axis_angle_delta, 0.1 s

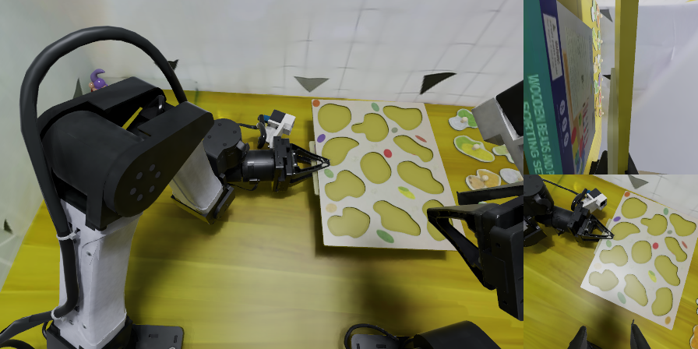R 147 -170 289, 57 26 -78, 42 -91 0, 31. L 304 -91 76, 9 -100 -4, 1 -4 100, 8. Camera 52 0 549, 44 3 -90, 4 -100 -1

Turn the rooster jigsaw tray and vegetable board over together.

right position: 0.0 0.0 0.1; rotation: 0.68 -0.51 0.52 0.4
left position: -0.1 0.7 -0.1; rotation: -0.01 0.98 0.22 0.8; gripper: 0.4
